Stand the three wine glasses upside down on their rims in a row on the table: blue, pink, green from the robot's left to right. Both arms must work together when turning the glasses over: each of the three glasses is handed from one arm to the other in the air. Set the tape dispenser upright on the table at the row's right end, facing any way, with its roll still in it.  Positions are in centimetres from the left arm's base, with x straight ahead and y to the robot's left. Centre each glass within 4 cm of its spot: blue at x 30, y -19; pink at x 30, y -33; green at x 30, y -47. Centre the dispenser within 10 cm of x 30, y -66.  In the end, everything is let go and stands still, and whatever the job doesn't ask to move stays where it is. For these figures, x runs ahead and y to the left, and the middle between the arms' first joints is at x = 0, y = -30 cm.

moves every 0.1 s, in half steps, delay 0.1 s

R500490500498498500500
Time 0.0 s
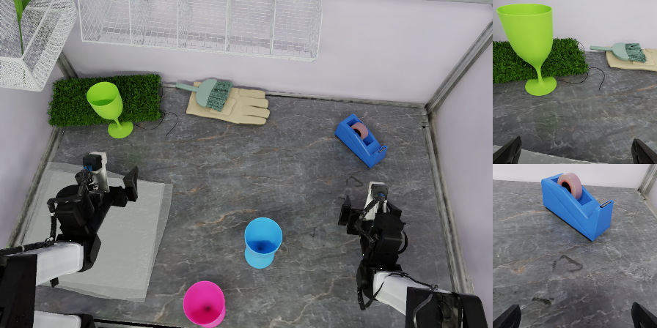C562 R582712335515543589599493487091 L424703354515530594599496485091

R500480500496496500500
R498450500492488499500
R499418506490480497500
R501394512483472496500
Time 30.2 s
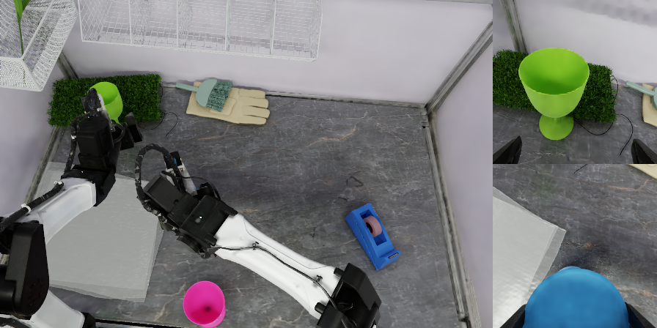C562 R470686325478579557594502534075 L421690381486540591598490520091

R512528497499502486490 L467512515496488519500
R512528495499502486490 L467512515496490519500
R512526495499502488490 L473508513495490515500
R512522495499500488490 L477506506497492512500
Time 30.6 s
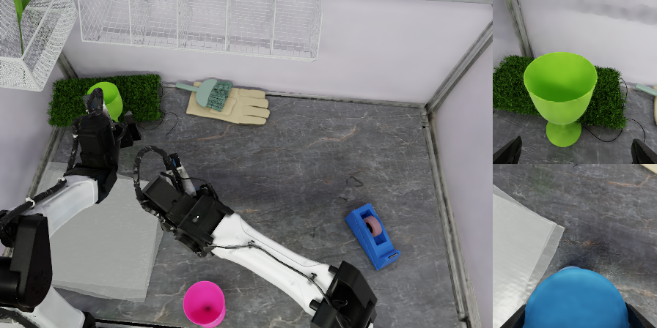C562 R470689325480580556594500534075 L418691384481538591597496522091

R512518495499500488490 L480506504497492508500
R512518495499500488490 L480506504495492509500
R512518495499500488490 L482510502495492507500
R512518495499502490490 L482512502493494507500
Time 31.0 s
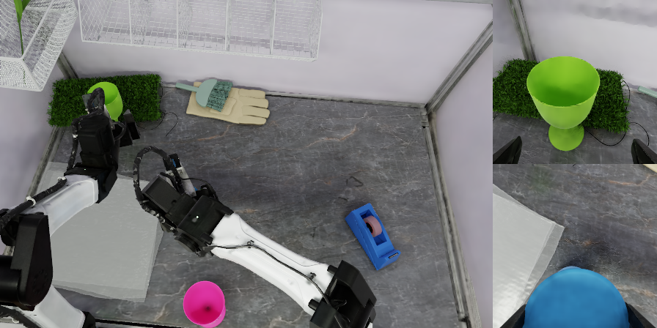C562 R470689325480580556594499534075 L417690384480536591597497523091

R510514495499502490490 L484512502493494507500
R508510497499500492490 L488512499494496505500
R508510497 L494510499494498503500
R508508499 L500510496
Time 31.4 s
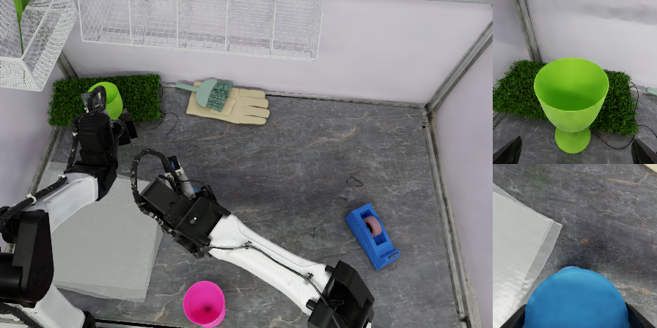C562 R470690325482580557594497534075 L415691385476537590597500525091

R510508499 L500506498
R510508499
R508508499
R508508499
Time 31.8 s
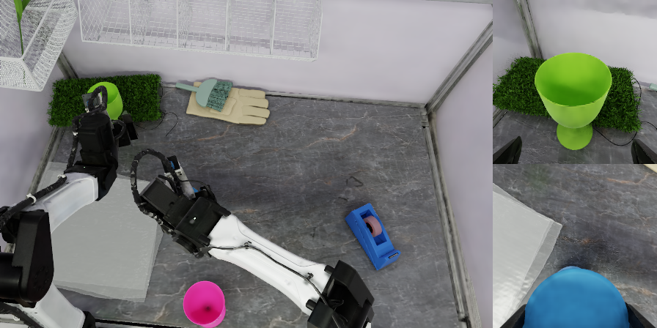C562 R470690325482580557594497534075 L415692384476539589597501526091

R508508499
R508508499
R506508499
R506506499
R504506498
R504506498
R504506498
R504506500
R504506498
R504506498
R504506498
R504506500
R504506498
R504506498500500498517 L499500508
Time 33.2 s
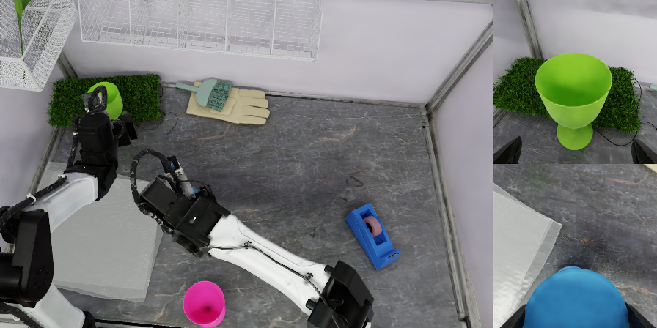C562 R470690325482581557594496534075 L415692384476539589597501526091

R504506498500500498517 L496500517
R500504500500500500512 L490506535500496498500
R485486508503500512500 L483514550
R479468508508500517500 L482524558498494500500
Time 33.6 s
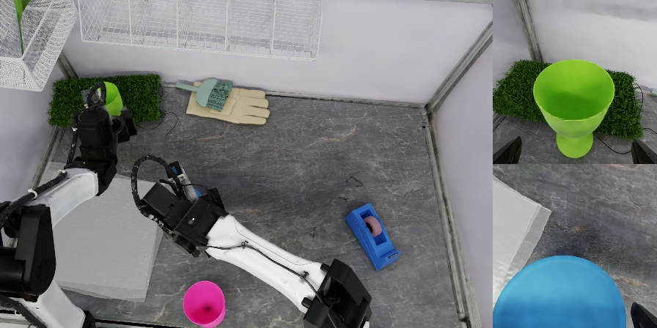C562 R474694323489584554593490535090 L414692388475538589596501526091

R479462506508500517500 L480532556496494500500
R482452500508500519500 L481532548496496500500
R488442497508500519500 L482528542498496500500
R487430495510498521500 L487520530
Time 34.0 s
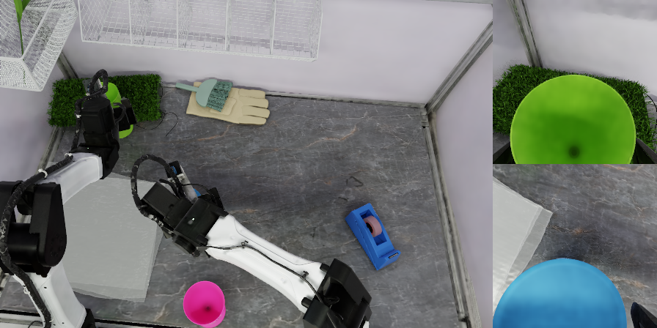C562 R473694323489583554593490534090 L411696398473538588596501529091

R489418491512498523500 L492514523
R489410487513498525500 L497510512
R488410485513498525500 L499506506
R487420487510498523500 L500506502
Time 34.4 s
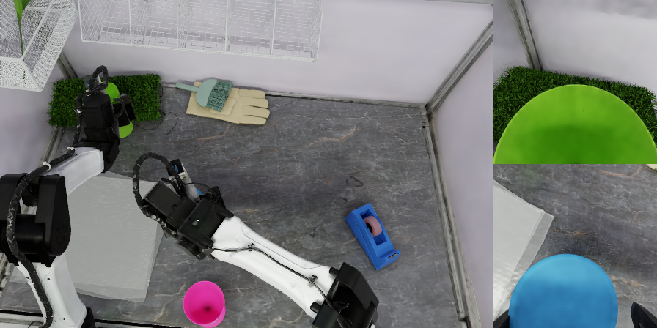C562 R474690323486582556594492534090 L409697402472538588595501530091

R487432489510498521500 L500508502498498500500
R487446493508498517500 L502508502498498500476
R487452493508498517500 L502508500498500500476
R487454495508498517500 L502506498498500500488
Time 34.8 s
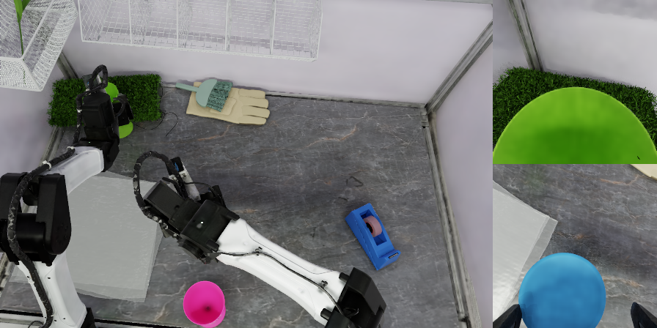C562 R474686322483580557594495535090 L409697403472538588595501530080

R487454495508498517500 L502506498498498500488
R485450495508498517500 L502506496498498500488
R483450496508498517500 L502506496
R488452497506500519500 L507500491498500496490
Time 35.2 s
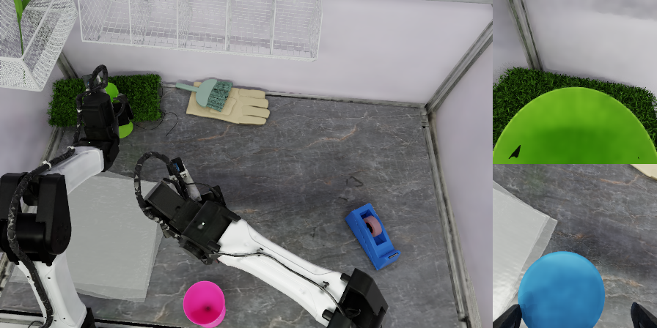C562 R474685322483580557594495535090 L409697403472538588595501530080

R496464498502500520500 L513492487497500492490
R508476501499502524500 L531474471498502482490
R520486502493504529500 L548456457499504472490
R519488504493504527500 L554452454501506470490
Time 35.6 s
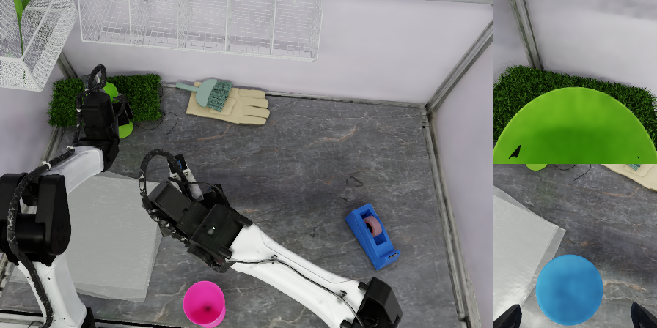C562 R474678320475576560593503536090 L409697402472539588595498531080

R519480512493506533500 L565436453505510467490
R517476512494506537500 L566422455510510465490
R521478508492506539500 L567410451512508463490
R511480509493504533500 L554416462513506469490
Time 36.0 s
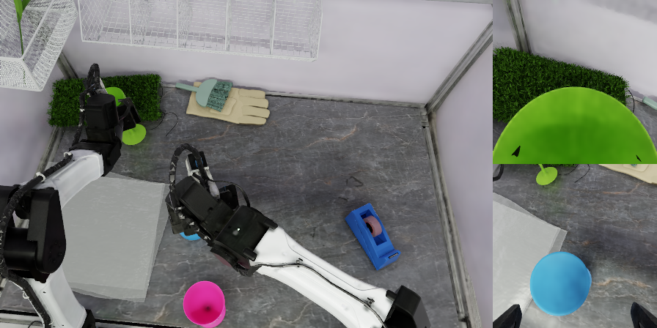C562 R479676320467574559593516533090 L418693395480545587595486529080

R511476509494504535500 L556418462515506466490
R511476509494504537500 L558424458512508465490
R521478508492504539500 L565424449510508461490
R525470511492504543500 L575418444512510457490
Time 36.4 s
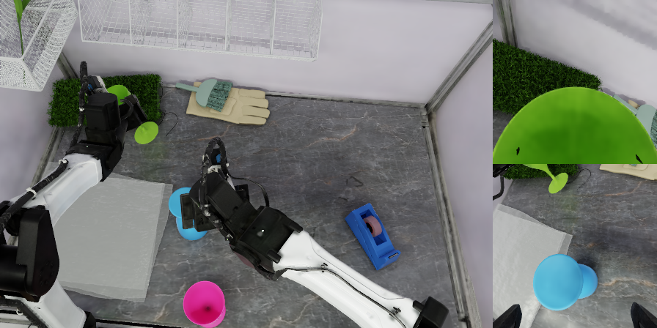C562 R483673321458570559591530529090 L426686390488545588592472527080

R523464512493504547500 L578416442513510454490
R519466510493504545500 L573426444514510456490
R519466508493502545500 L571436444511508455490
R519466508493502547500 L573438444511508455490
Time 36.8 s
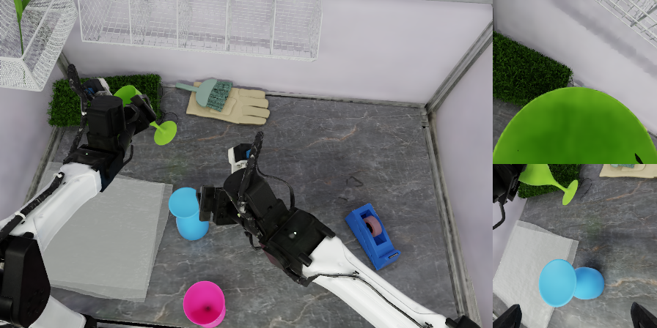C562 R490668322449562559585547524090 L437677382499544590586454523080

R519470506492502543500 L567442447512508457490
R519466508493502545500 L569436445513508454490
R519462508493500547500 L568432443513508452490
R519466508495500545500 L565432447513508454490
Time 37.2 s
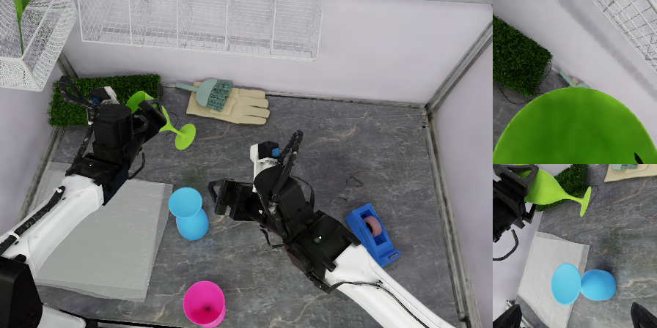C562 R496665323440553560575563519090 L447673375509542590576439521080

R521464508495500545500 L567428445515508454490
R521460506495500547500 L569428445515508452490
R519462506494500543500 L563430447515508454490
R523460506495500545500 L561422447517508452490
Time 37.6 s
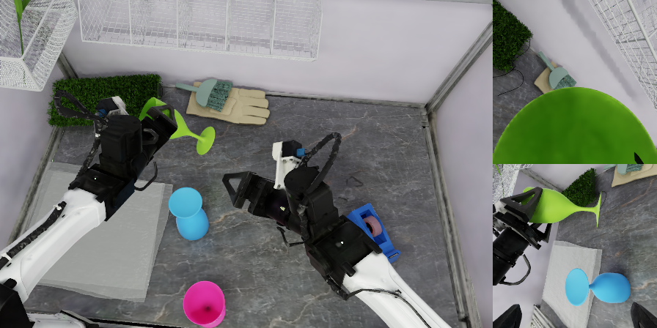C562 R502661324433543561562577514090 L457669367520539590564426518080

R525458505495500547500 L559416448519506448490
R523462506494500543500 L551420452517506452490
R525458507497500545500 L553416450519506450490
R525454505497500549500 L553414446519504448490
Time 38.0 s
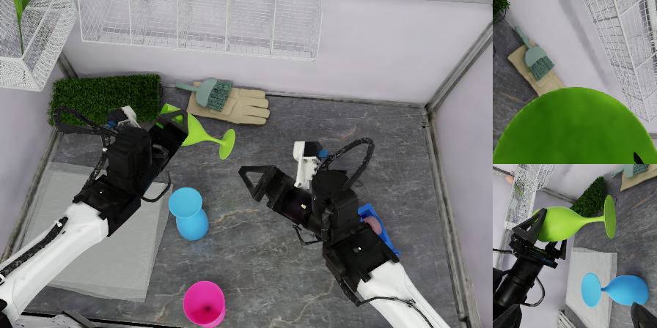C562 R507657325429531563546588509090 L467664360530532590550414514080

R523462506496498543500 L543422451517504454490
R525458505496498543500 L543416451517504450490
R524456503498498542500 L535416454517502450490
R526460503498498540500 L533418454517500452490
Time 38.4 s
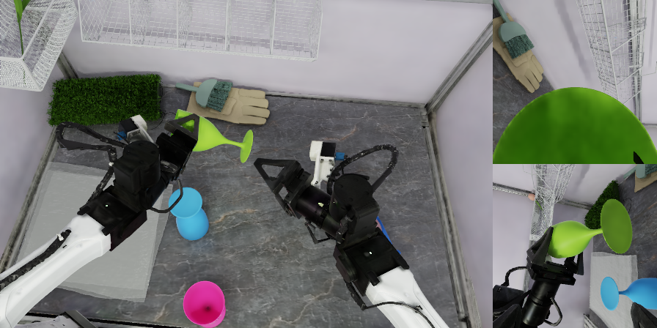C562 R513652326426518565528596505090 L476659353538525589534407511080

R516468500499496530500 L522428463516500462490
R510470503501496526500 L513430470516498464490
R510474501500496522500 L509434473517498468490
R512480503500498520500 L511436471515500468490
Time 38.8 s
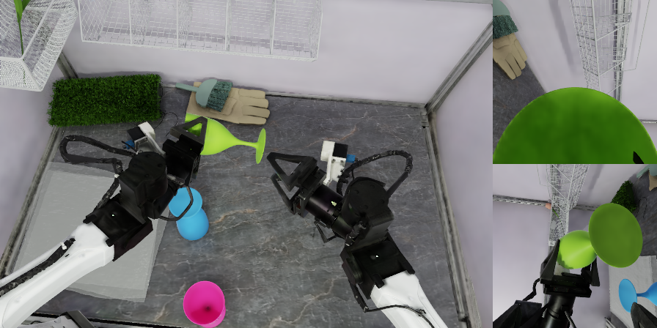C562 R516649326425509566514599503090 L482655349542518589521403510080

R512482503500498518500 L511436471515502470490
R510484501502496516500 L505436475515500472490
R508486501501496514500 L501440476515500474490
R508486501501496512500 L501442476514500476490
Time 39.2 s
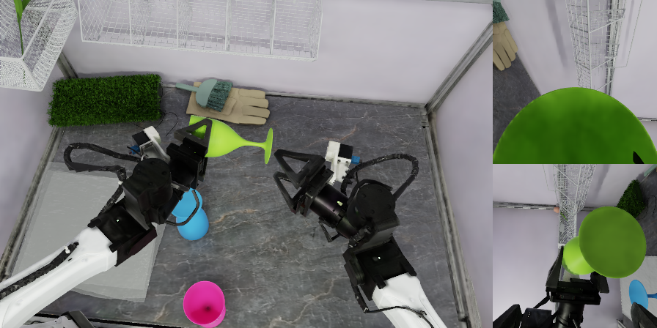C562 R518647326426503567506600502090 L485653347544514589514401508080

R508486501501496512500 L501444476514500476490
R510488501501498510500 L501442476514500476490
R506492501501498508500 L498444478514500478490
R502494502501496506500 L492448483514500480490
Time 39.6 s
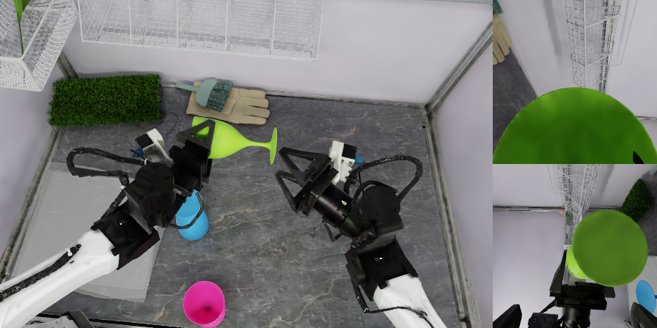C562 R519645326426500567502600502090 L487652345544511589510401508080

R502498502 L490452485512500483490
L490454485512500485490
L490452485512500485490
L490452485513500487490
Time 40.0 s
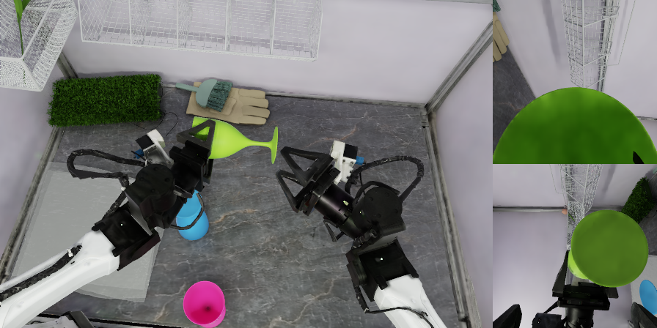C562 R520644326426499567500600502090 L487651345544510589508401507080

R498502502 L493458487511500487490
R498506504 L495470492507500491490
R498508504 L500490498
R500506504 L502504500
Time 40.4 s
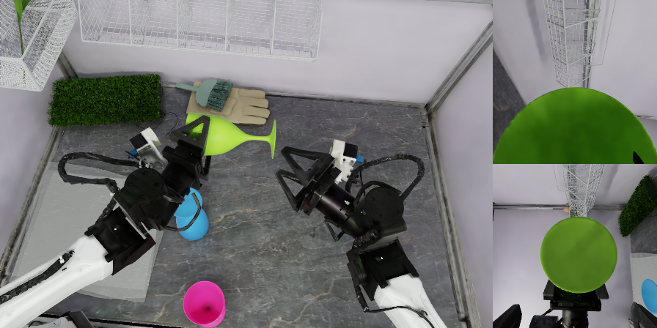C562 R520644326425497566499600503090 L486644343544502590501400502080

L502508500
L502508502
L502508502
L500506502
L500506502
L500508502
L500506502
L500506502
L500506502
R495502511 L500506502
R490502519498500498500 L502506500
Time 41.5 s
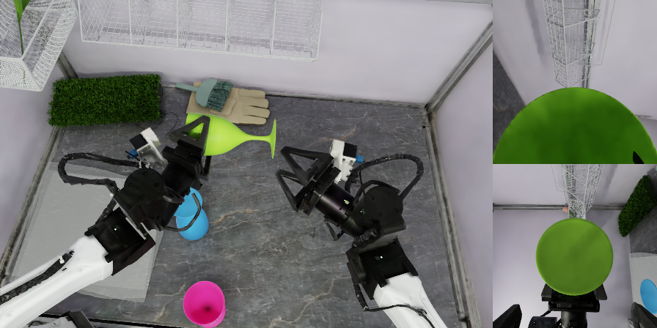C562 R520645327425498566499600502090 L486645343544502590501400502080

R481500534498498496500 L502504500
R478486539
R481474534
R485474526506498499500
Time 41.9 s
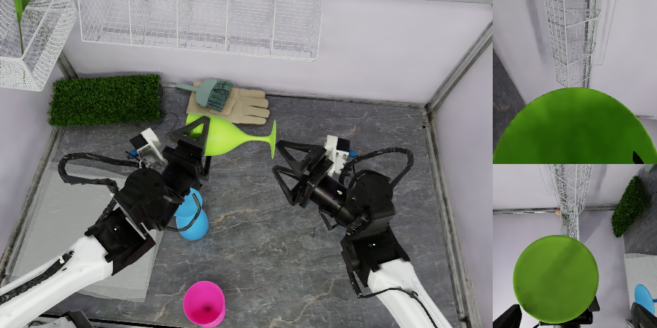C562 R518648332425502566501600497090 L486645343544502590501400502080

R486474522506498499500
R486474524508498499500
R488476521506498499500 L506500497
R490478517506498499500 L508500497
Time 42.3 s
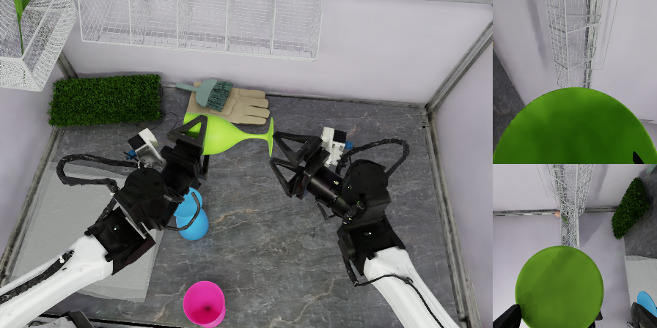C562 R517648336425503566501600496090 L484645344542503591501400502080

R490478517506500499500 L512498495502506500490
R490480517506500499500 L511498493502508500490
R492480519 L513498493502508500490
R492480515506500499500 L513498493502508500490
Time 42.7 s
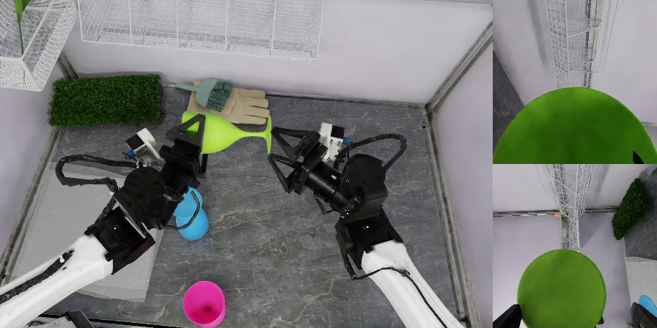C562 R516648338424503565501600496090 L484645345540503591501400503080

R493478511506500499500 L515498490502508500490
R493478507506500499500 L515498490502508500490
R492480505506500499500 L515498492502508502490
R492482505506500499500 L513500493500508502490
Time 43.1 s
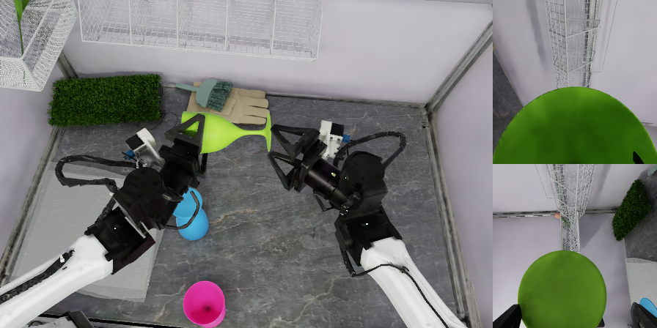C562 R516647339425503566501600496090 L484645345540502591501400502080

R492482505 L513500493500508502490
R492484505 L513500493500508502490
R492488501 L511504493498506502490
R494496497 L498504502
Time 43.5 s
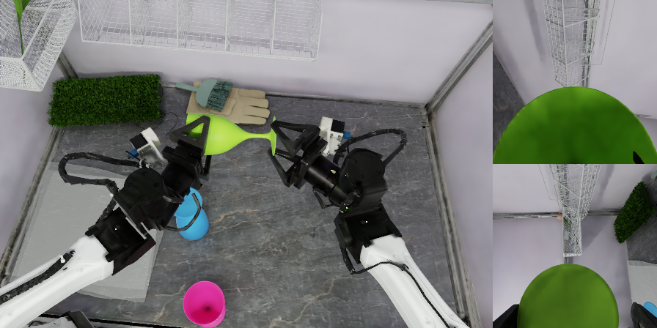C562 R516646341425502566501600498090 L488645342548501587501400501080

R500500496 L462504524498480500490
L455500531498474500490
L457498529500476498490
L464498522500478498490
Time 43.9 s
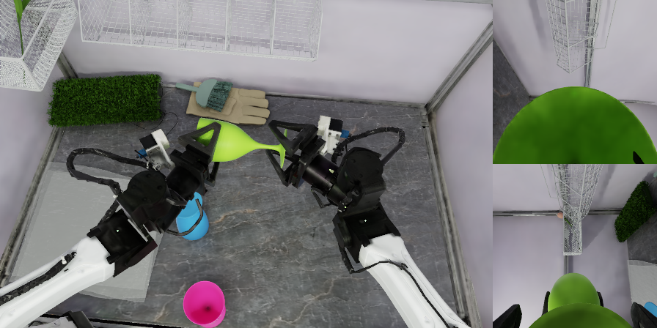C562 R515645340425502566501600499090 L490646340553503585502400502080

L473496515500482498490
L481496510500486498490
L486496505500492498490
L494496503
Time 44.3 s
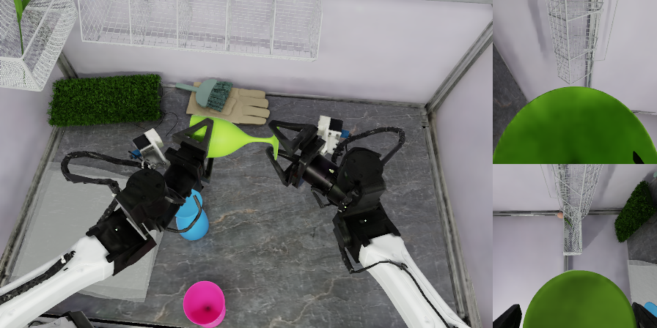C562 R515645340425502566501600499090 L487646343546503589502400502080

L498496500
L500496500
L500496500
L500496500
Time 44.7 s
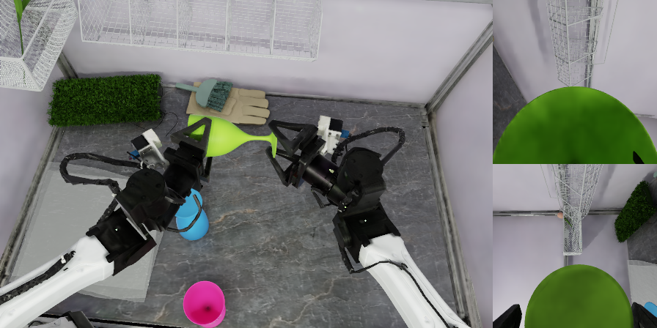C562 R515645340425502566501600499090 L486646343545503589502400502080

L502496500
L502496498
L502496498
L504496498
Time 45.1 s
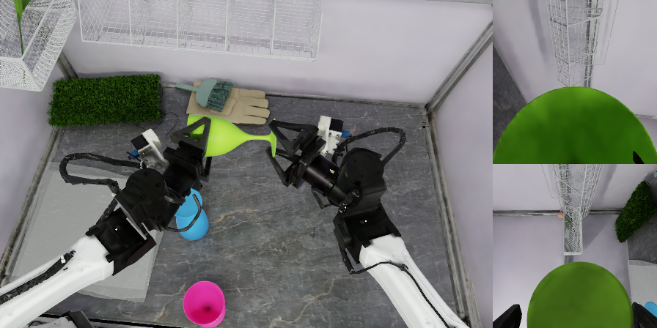C562 R515645340425501566501600499090 L486646343545503589502400503080

L502496498
L502496498
L502496498
R500500500500500500474 L502496500
R500500500500500500474 L500496500
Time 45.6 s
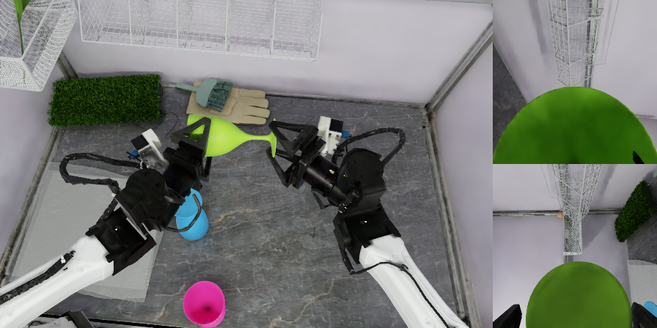C562 R515645340425502566501600499084 L486646343545503589502400503080

R500500500500500500486 L500496500
R500498500500500500490 L502498500
R500498500500500500490 L502498500
R500498500500500500490 L500498500
L500498500502500500514
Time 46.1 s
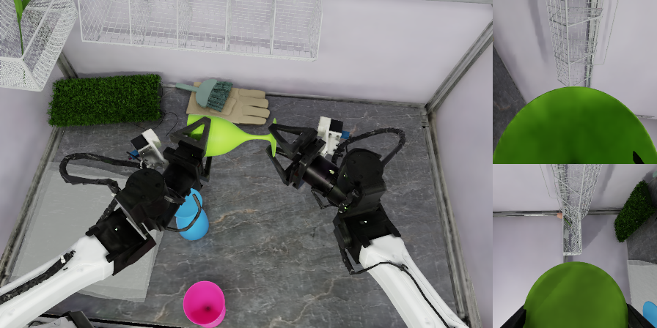C562 R515646340425502566501600499075 L486646343545503589501400503080

L500498500502500500513
L502498498502500500510
R500496500 L500500500
R500494500
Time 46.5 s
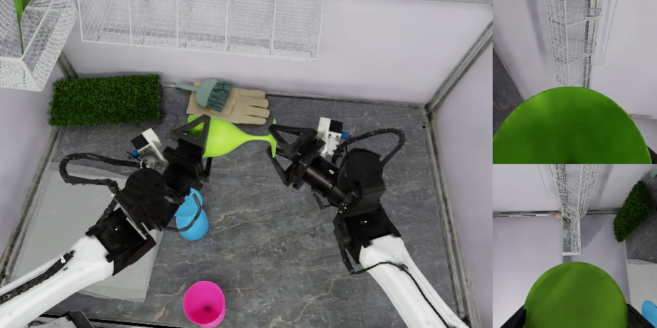C562 R515646340425503566502600498075 L486645343545502589501400502091

R500494500
R500494500 L497502488
R500494500 L492502479500502500500
R500494500 L477502454502506500500
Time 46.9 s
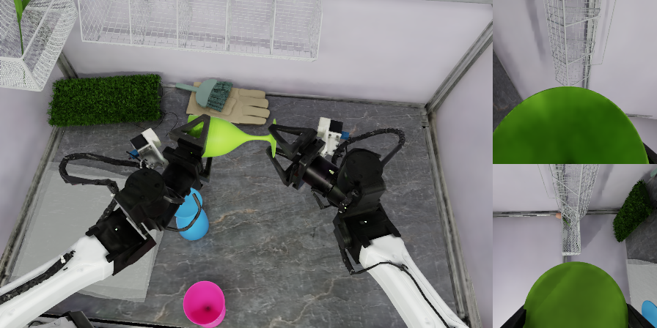C562 R515646340425503566502600498075 L486645343545502589501400502091

L463502433504508498500
R500492502502500496490 L462490422506512503500
R502488504503502492490 L468478423507514509500
R502472504504500479490 L482468440504518520500
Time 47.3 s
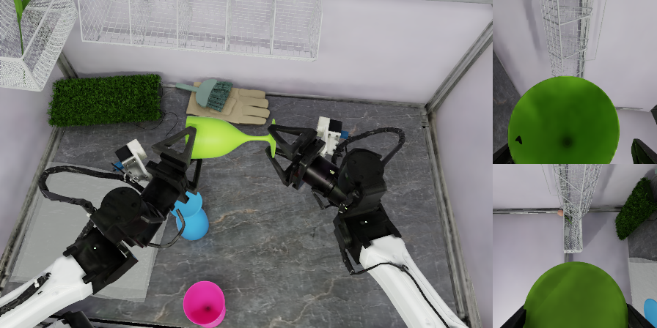C562 R515644339423501564501600499075 L480642334548498588499400498091

R502464504505500467490 L491466455503518528500
R504460500506496457490 L504490459500520538500
R506464495509494449490 L512514457499522546500
R513502489506494445490 L512556444495522551500
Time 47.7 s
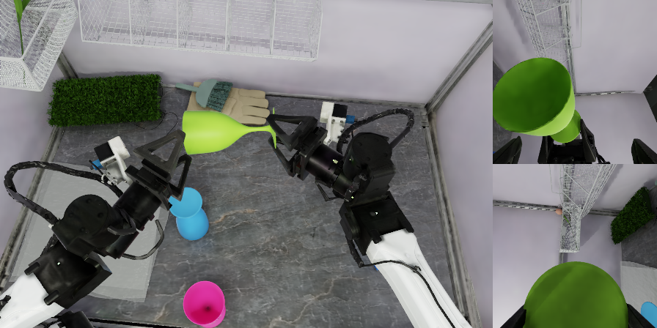C562 R515637340424507564512599504074 L478631326554495584504400492091

R520540484502494441490 L511576434495522553500
R530582479498496438490 L512586424497522553500
R536592474500496438490 L510596423497522553500
R539584470506494439490 L508608425498518555500
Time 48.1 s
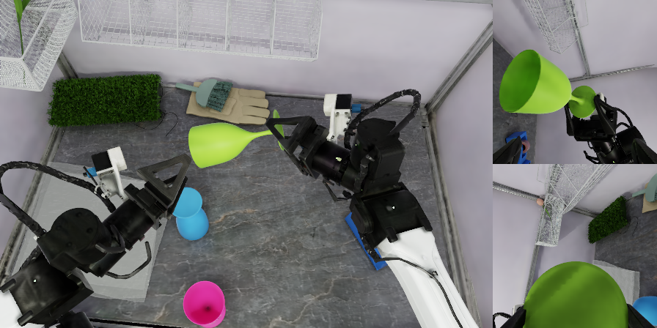C562 R517638337426525562540591511074 L479634315565505576523404487091

R540572464512492440490 L505614429498516557500
R542572461512492440490 L501612432498514557500
R542582461510492441490 L495608436500510556500
R543588465508494441490 L491608437502510556500
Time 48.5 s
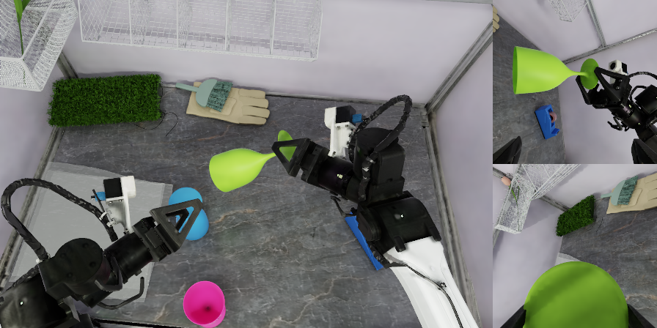C562 R522646333433539563561577517074 L481642303572515568537409481091

R543590467508494441490 L490610439504508556500
R543586467508492441490 L486610441504506556500
R543582467510492441490 L484606441506506556500
R541578466510492441490 L482602442508506555500
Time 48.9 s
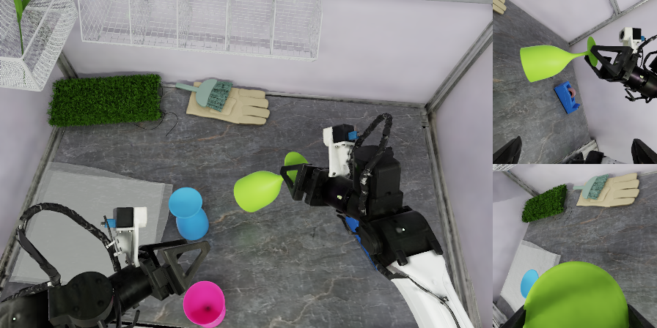C562 R529659328446555564582553524074 L482652288576529559552420472091

R538578464510492441490 L480602444508504557500
R538576464510492441490 L478602446510504557500
R541576468510492441490 L479600450510502555500
R537576472506494445490 L475590450512502553500
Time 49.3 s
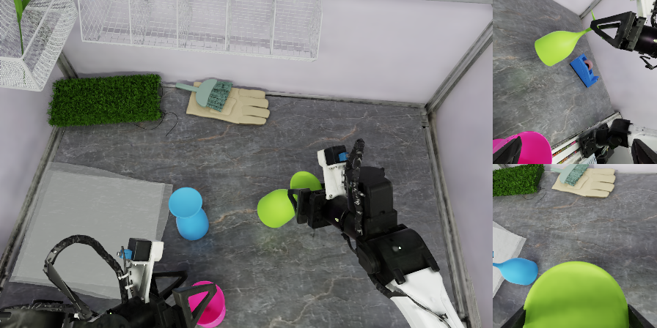C562 R534668323458563565591530529074 L483661276575542552563432463091

R534574476503494449490 L473578453513500549500
R523552486502496464490 L473554477512496535500
R517546492497498474490 L474544485511494529500
R512540497496500482490 L475542489513494527500
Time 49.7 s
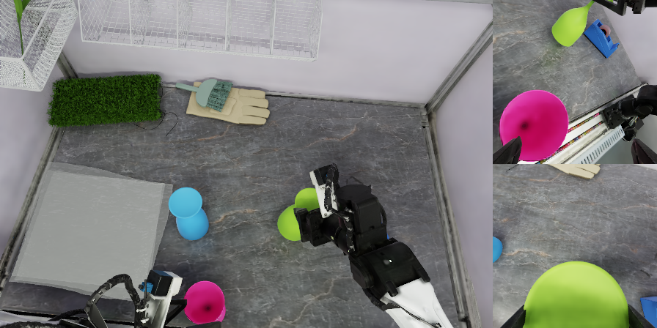C562 R539679318472570565594506534074 L484673264569557546573449454091

R508542495492500485490 L478538480513498527500
R504538496493498489490 L479532490512496523500
R500536498491498491490 L480528498512494521500
R498538498489500493490 L478524500512494517500
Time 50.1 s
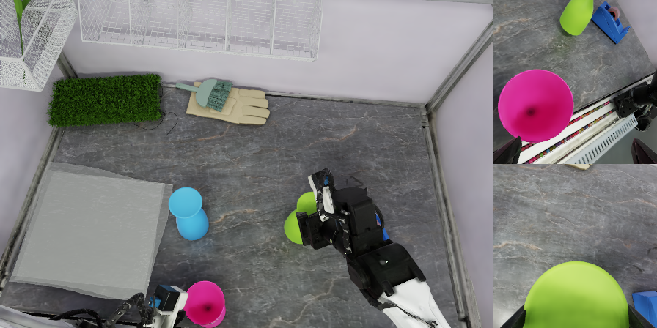C562 R541683317477573565594499534074 L483678259564563545576457452091

R498540498489500495490 L480518500512496515500
R498540498489500495490 L482518502514496515500
R498536498490500497490 L482518504514496515500
R496530500492500497490 L483514508513496513500
